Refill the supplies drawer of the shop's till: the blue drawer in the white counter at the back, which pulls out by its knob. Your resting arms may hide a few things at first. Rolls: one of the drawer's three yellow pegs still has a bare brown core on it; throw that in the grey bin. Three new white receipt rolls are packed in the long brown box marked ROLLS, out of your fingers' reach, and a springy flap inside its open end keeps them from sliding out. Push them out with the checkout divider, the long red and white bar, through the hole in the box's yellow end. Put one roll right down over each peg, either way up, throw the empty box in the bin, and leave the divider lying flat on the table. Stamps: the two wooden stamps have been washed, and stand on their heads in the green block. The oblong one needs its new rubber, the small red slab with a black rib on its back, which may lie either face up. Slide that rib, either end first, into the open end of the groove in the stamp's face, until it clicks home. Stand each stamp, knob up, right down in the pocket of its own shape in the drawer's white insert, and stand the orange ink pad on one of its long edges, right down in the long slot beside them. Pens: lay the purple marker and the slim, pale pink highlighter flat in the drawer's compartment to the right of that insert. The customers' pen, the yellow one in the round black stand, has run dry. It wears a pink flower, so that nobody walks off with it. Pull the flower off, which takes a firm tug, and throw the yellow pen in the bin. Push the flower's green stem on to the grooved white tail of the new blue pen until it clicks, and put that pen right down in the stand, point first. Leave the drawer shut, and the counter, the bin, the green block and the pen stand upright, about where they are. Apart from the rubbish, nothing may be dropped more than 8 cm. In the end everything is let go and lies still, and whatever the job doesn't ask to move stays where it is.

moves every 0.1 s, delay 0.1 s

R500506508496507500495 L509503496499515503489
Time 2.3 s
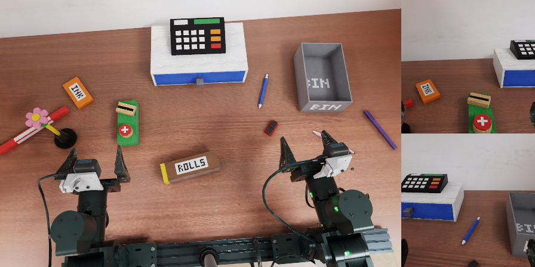C571 R559645300482510598598504517097 L442645293494507600600504506096

R501513516491515500495 L519506492497530506489
R481520531485515500485 L492509489496529509470
R467518540483515501488 L471509487495526511475
R452514546482512501483 L445514491493515506480
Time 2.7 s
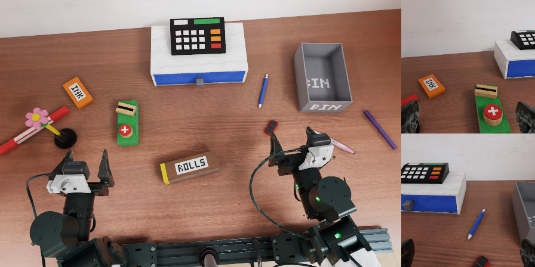C571 R549653308485526595599504514081 L430651291498516599600506501062

R445508550484510503488 L435512498494510503492
R441505552486509504482 L440508517500510501500
R437504552486508505488 L440510530502509499500
R437507552485508504482 L453508533503508498500
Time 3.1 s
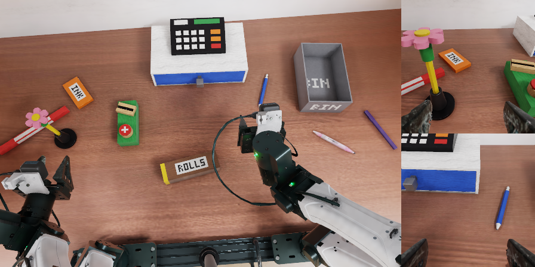C571 R529662323492551586600501509058 L406660294504525597600498497054

R436508553486508504488 L463506531504507498500
R436510553486507503493 L480497520505505501500
R435513552485506501500 L493494512503505501500
R446510542488505500500 L501491506503504501500
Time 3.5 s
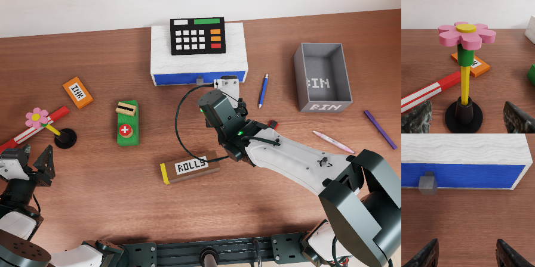C571 R510670339500570571600497503046 L397664300506524597600495495054

R455507533491503501500 L500490505503504502500
R471500519496502502500 L501491505503504502500
R481496513500501504500 L500491505503504502500
R488496506501500504500 L500493504502503502500
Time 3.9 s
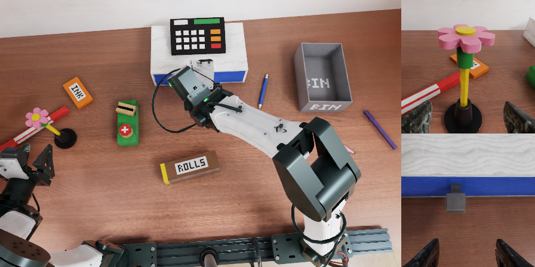C571 R502673346503576565600495501046 L397663301507523597600496493054

R490497505501500503500 L500496502
R491497505 L501498501
R491497505
R493498503
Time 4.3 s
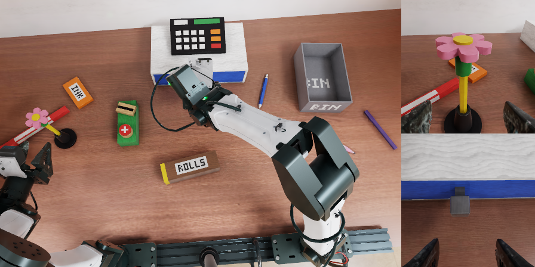C571 R500672347502576565600497500046 L397661302509522597600497491054

R495500501
R497500501
hold
hold
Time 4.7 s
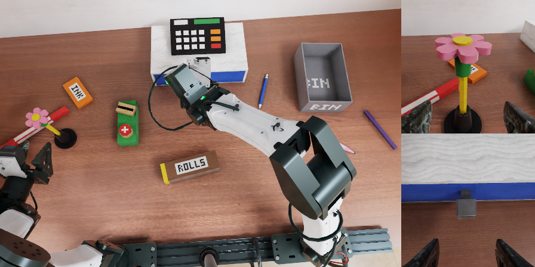C571 R499672347501576565600498501046 L397661302509522597600497491054

hold
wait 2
R502503504 L496502504499497499500
R503507508501499500500 L493504509498494497500
R503514516502498500500 L491506519497491497500
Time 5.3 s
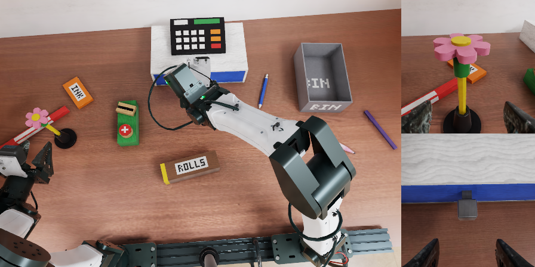C571 R498673348500575566600499501046 L397661303509521597600498491054

R503521519502496500500 L489510526497488496500
R507526521501497499500 L490511528497488496500
R509526520501497498500 L490511527497488495500
R508521516501497499500 L491509523499489497500
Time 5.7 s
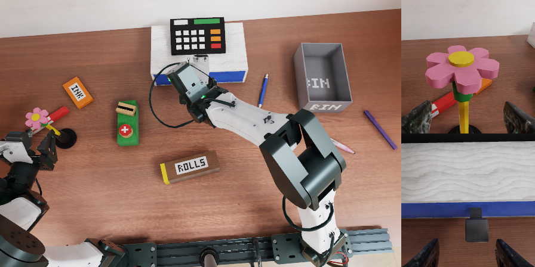C571 R497679355497572569600502503046 L398662312505522597600499495054

R506515513 L492507519501491498500
R506510508 L493507512501493498500
R505508506500499499500 L494507508500494497500
R504503506 L494505504500495498500
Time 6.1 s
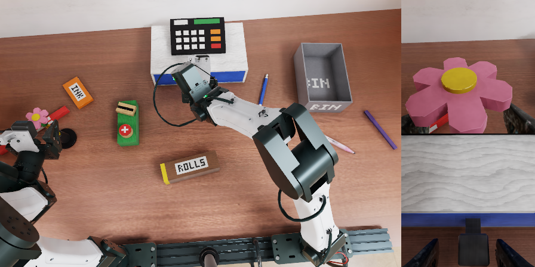C571 R498683358496572569600502504046 L398663318501520598600500499054

R504501505 L494504502500496498500
R505500504 L494504500499496498500
R505501504 L495503500499496498500
R505500504 L495503500499496498500
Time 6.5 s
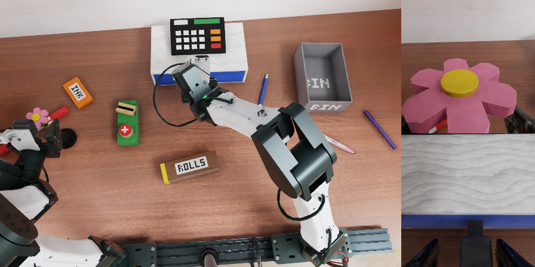C571 R498683358495572570600503504046 L398663319501520598600500499054

R505500504 L495503500499496498500
R505500503 L495503499499497499500
R503500502 L497502499
R501501500 L498502499
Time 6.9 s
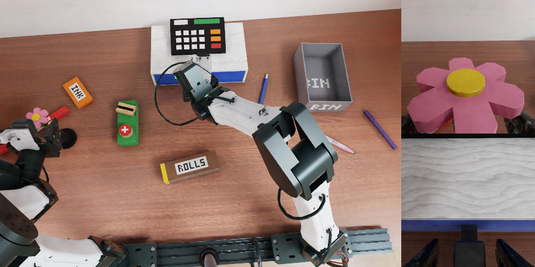C571 R499683359496571570600502504046 L397664319499520598600499502054

hold
hold
hold
hold
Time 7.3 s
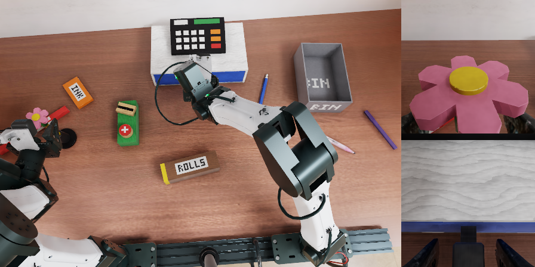C571 R499683359495571570600502505045 L396664319498521598600499502054

hold
R500501499500500500460 L500500500500500500460
R500501499500500500460 L500500500500500500460
R500502499499500500479 L500500500500500500466
R500501499500500500479 L500500500500500500481
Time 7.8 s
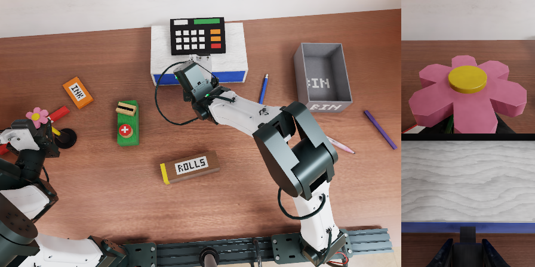C571 R499683359496571570600502504022 L396664319498521598600499502018

R500501499500500500479 L500500500500500500482
L500500500500500500482
R500501489 L500494500501499499490
R499501480 L499488500501498499490
R502502463500502500490 L499477499503497500490
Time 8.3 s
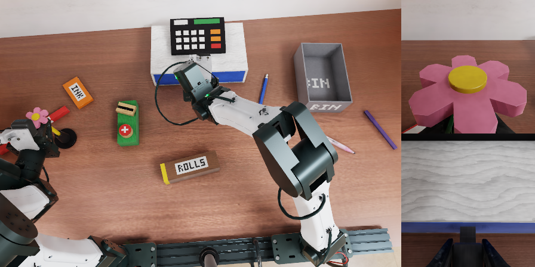C571 R499683359496570571600502504022 L396664319498521598600498502018

R505502447 L499466499504495501490
R506502437498502500490 L500456500507495503490
R506502435498502501490 L502452500508496504490
R506502435498502501490 L503453500507498503490
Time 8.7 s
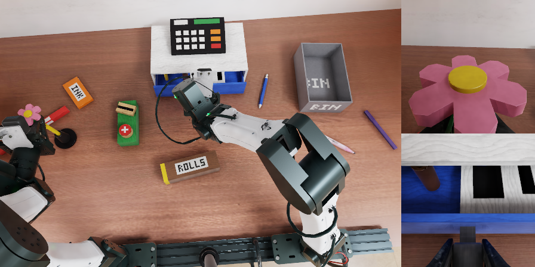C571 R500683343496569572600502504022 L395655318493517598600498507018

R506502435498502501490 L503452500505499502490
R505502442497501501490 L502454501505500503490
R504503447497500500490 L502457502505500504490
R503502460 L503471501504500504490
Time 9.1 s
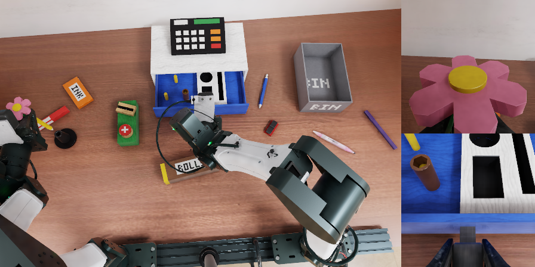C571 R500683327496569572600502504022 L395645318492516598600497509018

R503503469497499500490 L503480501503500503490
R502502479 L503485501503501503490
R502502483 L503485501503501503490
R502502485 L503484501503501503490
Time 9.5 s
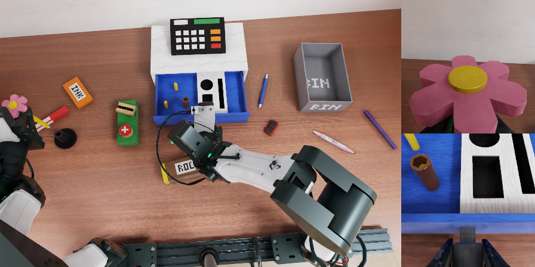C571 R500683323496569572600501504022 L395644318492516598600497509018

R502502485 L503484501503501503490
R502502485 L503486501503501503490
R502502485 L502492501
R502502489 L501497501
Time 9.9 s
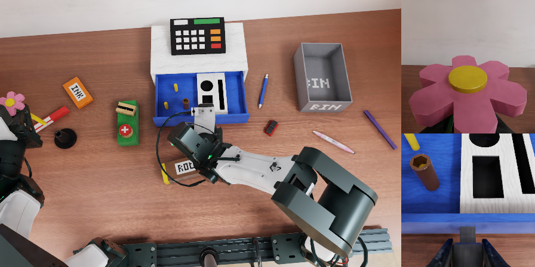C571 R500683321496569572600501504022 L396640318492514599600499508018

R501502494
R500501496
R500501497
R499501498
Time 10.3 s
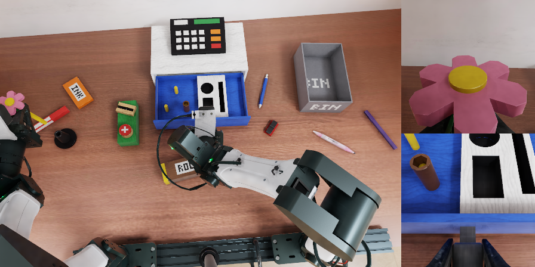C571 R501683320496570571600501504022 L396640319492514599600499508018

hold
hold
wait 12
R499501500499500500514 L516499500501505490490
L531498500502511481490
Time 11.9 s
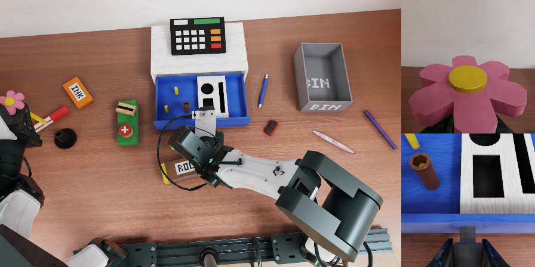C571 R501683319496571570600502505023 L396640319492513599600498508018

R499500501500500500518 L554498498501519469490
R504492509507503497507 L570503496499525461490
R506485508508504496500 L580509494495528457490
R507479505508505496500 L581512493491529457490
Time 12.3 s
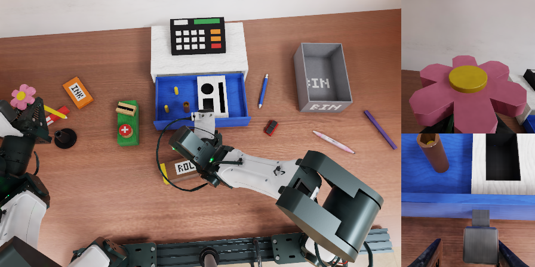C571 R499685316490576564599506508041 L414634320515507599595470487018

R506468500504504501500 L579512492487528458490
R502455497501504508500 L577510491484528460490
R497448503496505522500 L575510491481527461490
R495452509491505532500 L574510490478527462490
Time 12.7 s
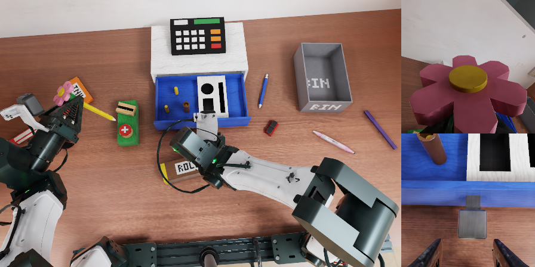C571 R500680312487579560599510508041 L435632319543505590574441468018

R500457514488505537500 L573511490475528464490
R505462513487504537500 L572511490473528466490
R506466509488501536495 L571513491469528469490
R506468507489499535495 L569514493466528471490
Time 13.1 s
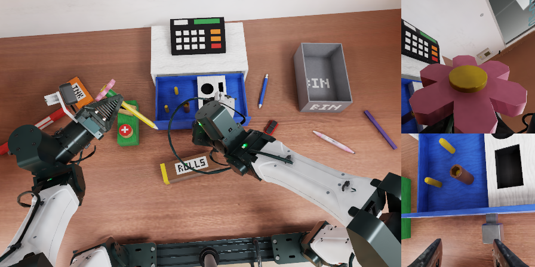C571 R500666317455574550585553498039 L463630317572501569536414465018

R507467503490495534500 L567509496466528475490
R508465499491492534500 L566505497466528478490
R510461491492488534500 L564505499468526483490
R512458484493484534500 L562506500471524487490
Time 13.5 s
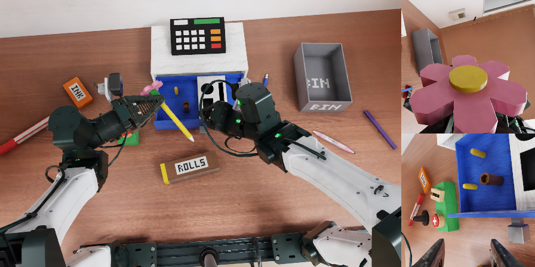C571 R503655319427555541558581494037 L486629316590499544507401485018

R515456474491481534500 L552508504480516492490
R517455467489479535500 L543510508487509496490
R521457466488480533500 L527512507492504499490
R524460468488481530500 L515511507495501500490
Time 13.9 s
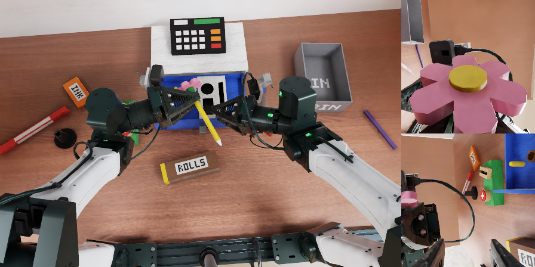C571 R508643314408529525528596496037 L501628316596498528499400496018

R513471480496488521500 L505512507495499500490
R502481492502495512500 L501513507495499501490
R497495500499500505500 L500514506495498501490
R499504506496504501500 L500513505496499501490
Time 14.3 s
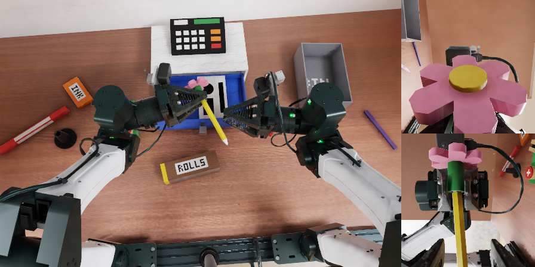C571 R512631308401504511505600503037 L503627317596498527498400497018

R500508508496505500500 L500514505496499501490
R500506509498506499500 L500514505496499501490
R500506510499506499500 L500512504496499501490
R500506510499506499500 L499507502
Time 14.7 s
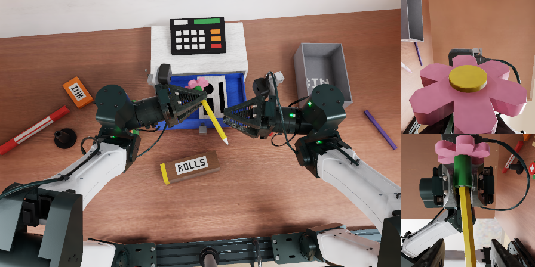C571 R512631307400503509503600499037 L503630318596499528499400500018

R500505510500506499500 L500503501
R501503508501505499500 L500502500
R501501507501504499500 L500502500
R501501504
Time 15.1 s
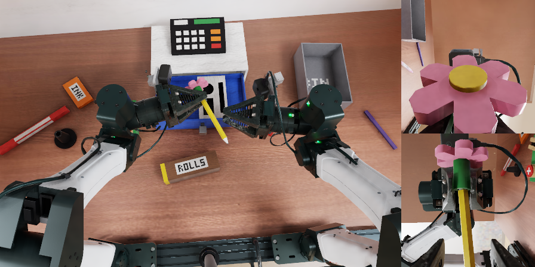C571 R512632309401504513504600498037 L503630318596499528499400501018

R500500502
hold
hold
hold
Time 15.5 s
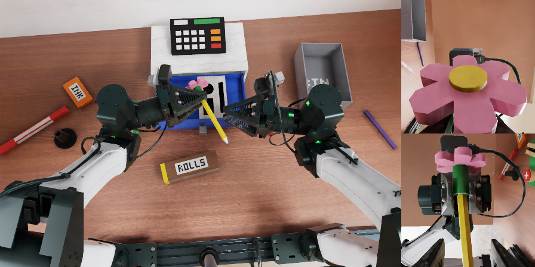C571 R512633310401505514505600499037 L503631318596500528499400501018

hold
R500498499
R500498499
R500498500
R500498500
R500498500
R500498500
R500498500
R500498500
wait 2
R496498505501502500500
R493498509502505500500
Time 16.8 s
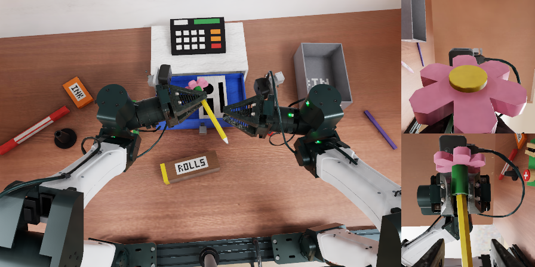C571 R512633309401505514505600499037 L503631318596500528499400501018

R485497512503506500500
R480497516503507500500
R480498515502505501500
R483498513501505502500
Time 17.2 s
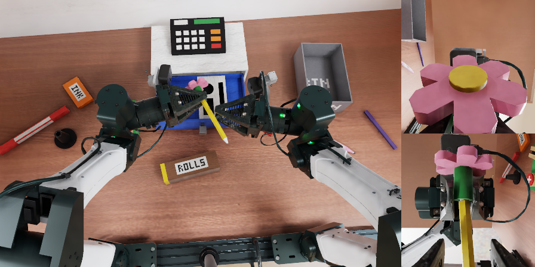C571 R507632310401505516505600502037 L503631318596500528499400501018

R488499510499503502500
R491499508499502502500
R495499508
R497499506
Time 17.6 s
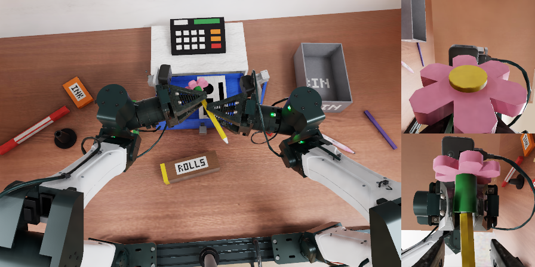C571 R503632311402503517504600504037 L503631318596500528499400501018

R498499506
R498499506
R498499506
R498499506
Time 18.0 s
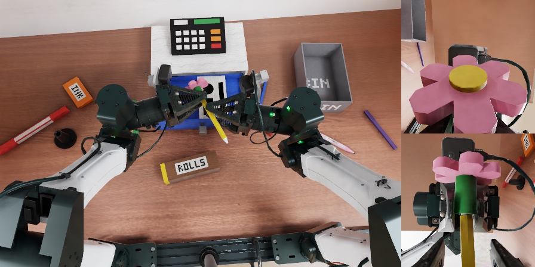C571 R503632312402503518503600504037 L503631318596500528499400501018

R499499504
R499499503
hold
hold
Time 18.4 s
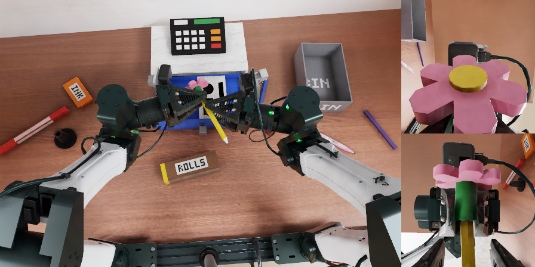C571 R502632313402502519503600503037 L503631318596500528499400501018

hold
hold
R500500500500500500464
R500500500500500500464
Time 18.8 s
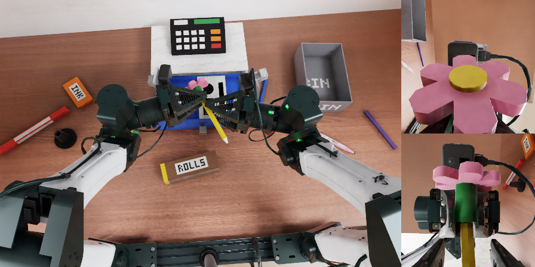C571 R502632313402502519503600503013 L503631318596500528499400501018

R500500499500500500488
R500501499499500500492
R500501499499500500492
R500501499499500500492
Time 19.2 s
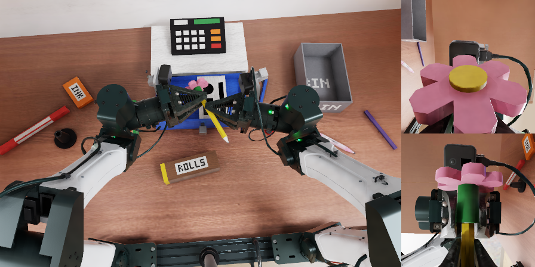C571 R502632313402502519503600503009 L503631318596500528499400501018

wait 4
R500501496500498499492 L497500503501498500490
R500501494500497499492 L495500506501496500490
R499500490500495500492 L492499511501494500490
R499499487501494500492 L490497515501492499490
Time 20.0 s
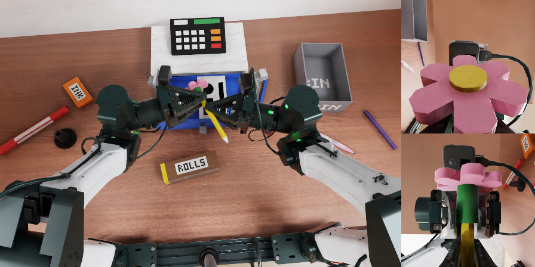C571 R502632313402503519503600501009 L503631318596500529500400502018

R499500484501492500492 L489497518501490499490
R499500480501491500492 L487497521501489499490
R498500477501489500492 L484496525501487500490
R498501474500487500492 L482496528501485499490
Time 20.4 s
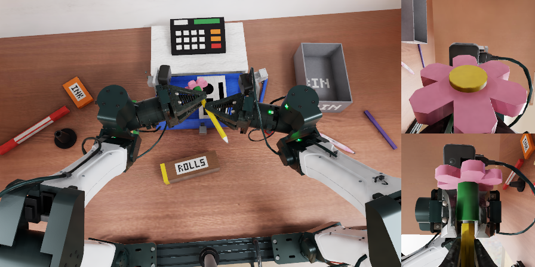C571 R502632313402503519503600501010 L503631319595500531499400501018

R498501472501487500492 L483495526501486499490
R500501475501489500492 L486495523501488499490
R501501479501492500492 L487493520502491499490
R502501483501493500492 L489493517502493499490
